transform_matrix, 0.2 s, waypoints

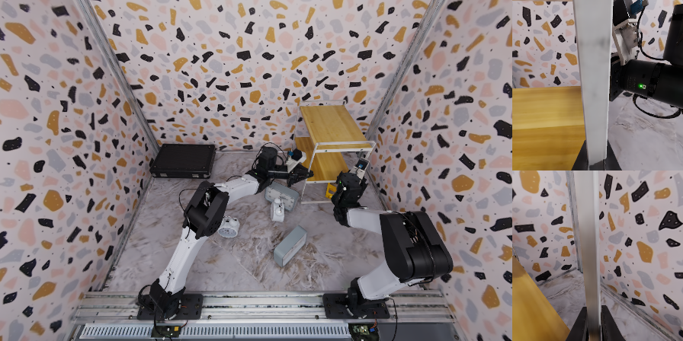R 419 -386 207, 77 -64 -5, -64 -77 1, 9. L 410 -190 205, -3 -100 -6, -100 3 2, 11. Camera -110 27 807, 67 -1 -75, -1 -100 0
right matrix: 0.046 -0.642 0.765 0.419 -0.021 -0.767 -0.642 -0.386 0.999 0.013 -0.049 0.207; gripper: 0.009
left matrix: 0.014 -0.999 -0.033 0.410 -0.063 0.033 -0.998 -0.190 0.998 0.016 -0.062 0.205; gripper: 0.011

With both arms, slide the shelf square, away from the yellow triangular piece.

right matrix: 0.050 -0.495 0.867 0.413 -0.012 -0.869 -0.495 -0.380 0.999 0.015 -0.050 0.207; gripper: 0.000
left matrix: 0.019 -0.987 0.161 0.379 -0.058 -0.162 -0.985 -0.190 0.998 0.010 -0.061 0.208; gripper: 0.000
